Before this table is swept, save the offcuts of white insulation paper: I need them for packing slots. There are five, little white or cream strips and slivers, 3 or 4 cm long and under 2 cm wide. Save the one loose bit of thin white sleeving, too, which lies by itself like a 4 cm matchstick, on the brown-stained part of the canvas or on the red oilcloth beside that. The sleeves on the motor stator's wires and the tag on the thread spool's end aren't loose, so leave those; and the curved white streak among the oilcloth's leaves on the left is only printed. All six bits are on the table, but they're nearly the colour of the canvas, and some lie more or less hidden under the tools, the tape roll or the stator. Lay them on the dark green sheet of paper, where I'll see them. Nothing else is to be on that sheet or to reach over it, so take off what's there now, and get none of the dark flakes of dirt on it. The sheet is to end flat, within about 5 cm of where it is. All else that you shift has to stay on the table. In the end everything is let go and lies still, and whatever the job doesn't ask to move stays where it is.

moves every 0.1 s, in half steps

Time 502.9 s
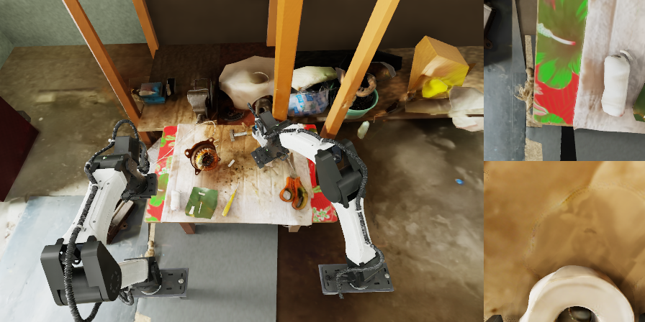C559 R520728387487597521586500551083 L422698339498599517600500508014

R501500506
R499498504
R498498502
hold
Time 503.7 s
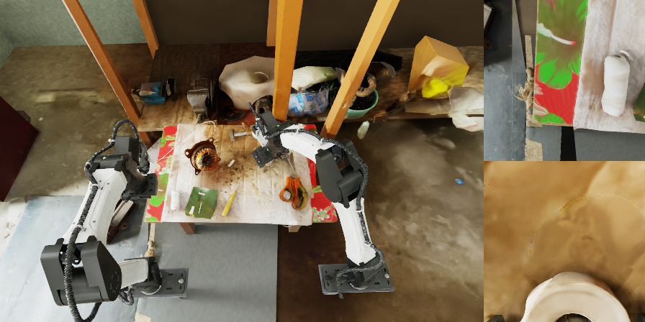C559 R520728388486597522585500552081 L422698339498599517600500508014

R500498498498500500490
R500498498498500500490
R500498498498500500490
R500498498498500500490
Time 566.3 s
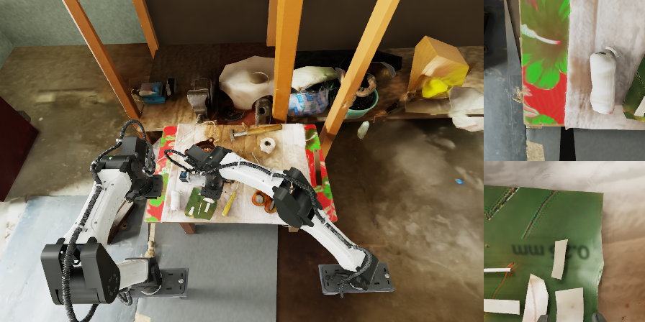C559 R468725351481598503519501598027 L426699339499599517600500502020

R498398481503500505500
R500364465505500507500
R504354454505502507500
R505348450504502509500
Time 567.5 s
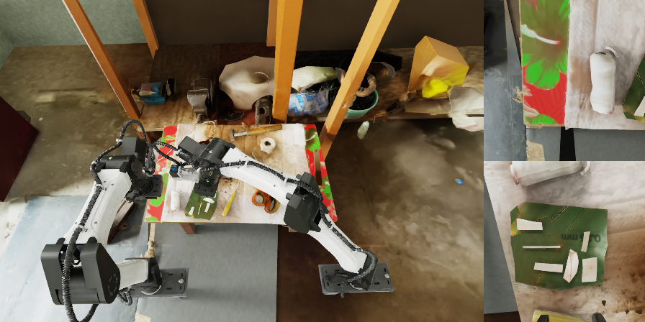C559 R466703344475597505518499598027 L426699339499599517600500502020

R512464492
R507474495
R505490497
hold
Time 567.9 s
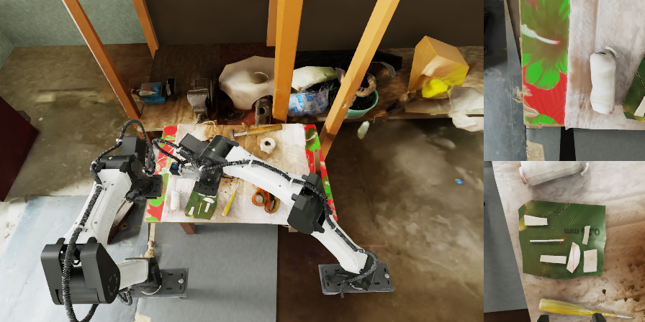C559 R467698343474596506519499598027 L426699339499599517600500502020

R500506502
R500506502
R500504502
R500504502
R500504502
R500504502
R500504502
R500504502
R500504500
R523484499500506498500
R548466497498512498500
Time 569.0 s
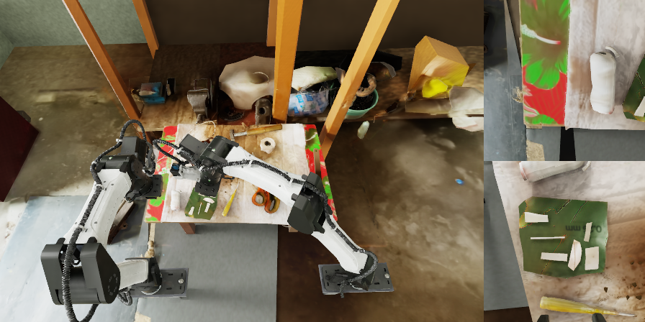C559 R469699342476597505520500598027 L426699339499599517600500502020

R592456494498522498505
R619446498502532500505
R636448506503538505506
R629454519506542508500
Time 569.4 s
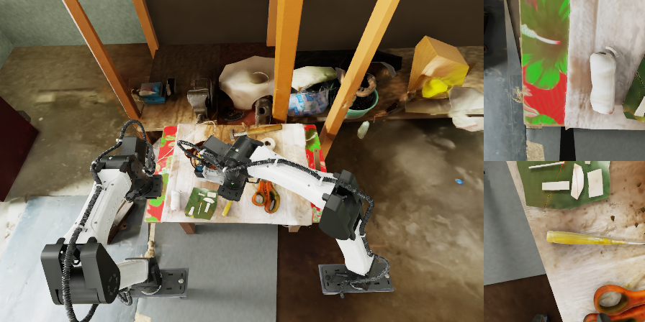C559 R490693336483598503532502595033 L426699339499599517600500502020

R625470520506544508505
R622480515505542505500
R608484512505538503500
R595484513505534503500
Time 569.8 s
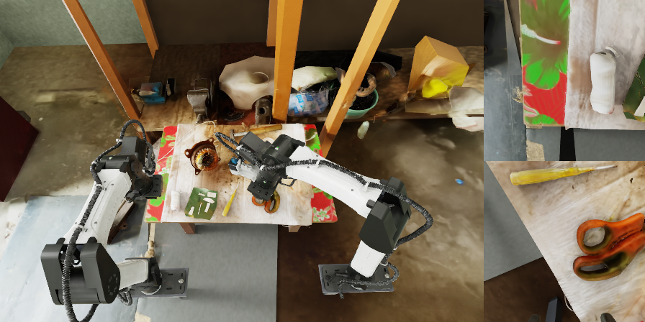C559 R512690336485599507550502586037 L426699339499599517600500502020

R568498516505526503500
R552516514505520503500
R527518516505514503500
R508510518505508505500
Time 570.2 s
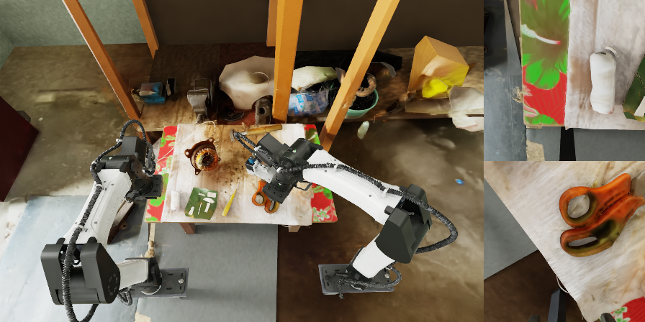C559 R521692335487599507558502582037 L426699339499599517600500502020

R495496521506506508500
R495494521507506506500
R496494518507504506500
R496494516505504505500
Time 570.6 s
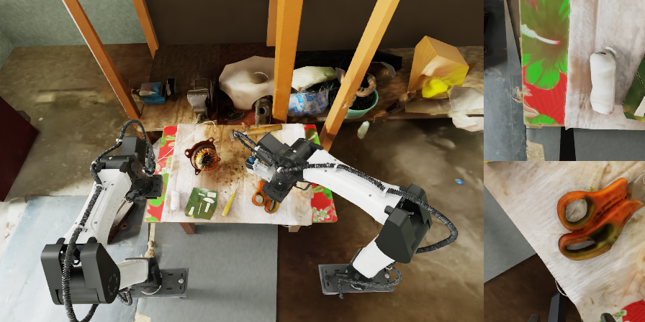C559 R520692336486599509558501581037 L426699339499599517600500502020

R499494514505504505500
R500496510
R499498504
hold
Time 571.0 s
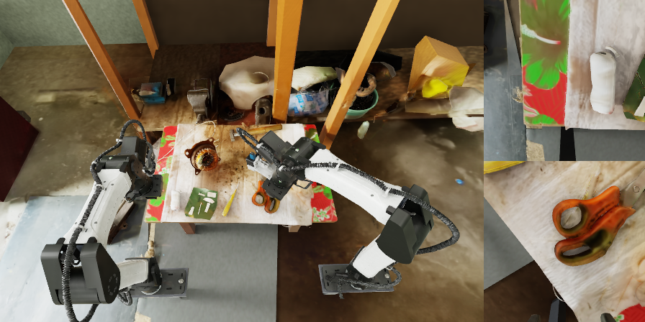C559 R520692338484598511560501580037 L426699339499599517600500502020

hold
hold
hold
hold
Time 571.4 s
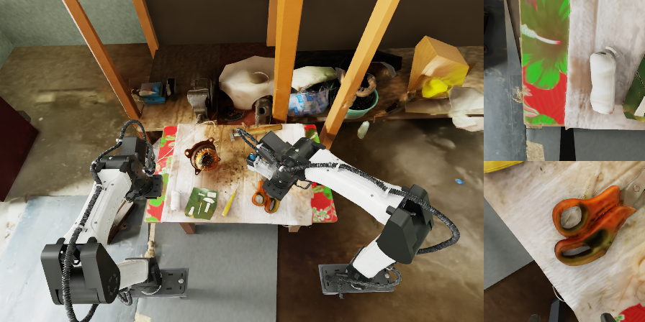C559 R520692337484598511560501580037 L426699339499599517600500502020

hold
hold
hold
hold
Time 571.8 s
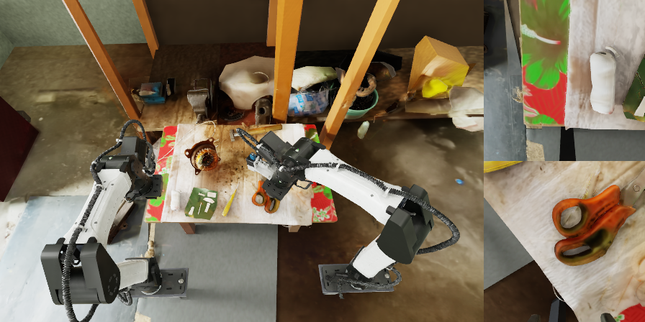C559 R520692337484598511560501580037 L426699339499599517600500502020

hold
hold
hold
hold
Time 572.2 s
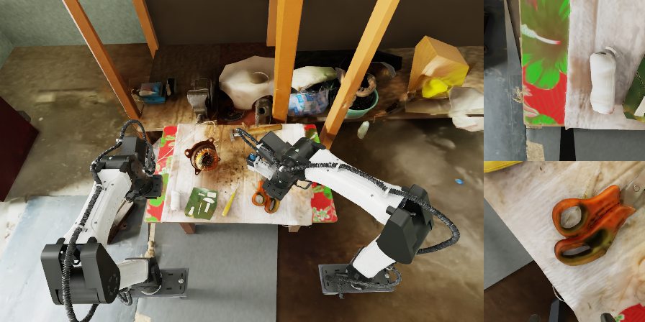C559 R520692337484598511560501580037 L426699339499599517600500502020

done
